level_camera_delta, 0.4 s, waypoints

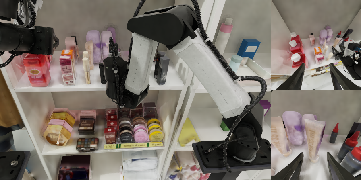R -61 378 657, -10 5 99, 99 -5 10, 60. L -243 230 513, 12 43 90, 99 -1 -13, 62. Camera 420, 3 61 79, 100 -5 0

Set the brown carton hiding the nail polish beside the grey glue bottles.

R509474452490501500499 L519492565515486494499
